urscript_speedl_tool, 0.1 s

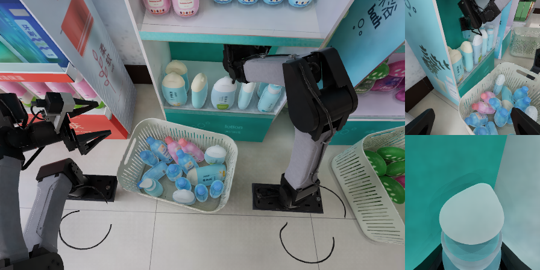R 201 554 575, 62 27 73, 77 -4 -64, 56. L -263 497 257, 83 29 47, 49 1 -87, 91. Camera 905, 0 92 39, 100 0 0

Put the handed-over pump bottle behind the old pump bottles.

speedl(in_tool([-0.034, 0.000, 0.034, -0.17, -0.03, 0.13]), a=5) # right
rq_move(212) # right
speedl(in_tool([0.000, 0.000, 0.000, 0.00, 0.00, 0.00]), a=5) # left
rq_move(1) # left
